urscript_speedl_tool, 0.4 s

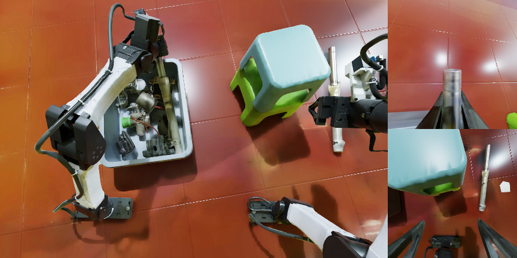R 332 473 178, 0 89 45, 100 1 -2, 92. L -149 627 489, 2 68 73, 97 -19 15, 26. Camera 784, -2 97 26, 100 2 0

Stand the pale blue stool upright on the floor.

speedl(in_tool([0.000, 0.000, 0.000, 0.00, 0.00, 0.00]), a=5) # right
rq_move(0) # right
speedl(in_tool([0.000, -0.002, 0.000, -0.01, 0.00, 0.00]), a=5) # left
rq_move(255) # left
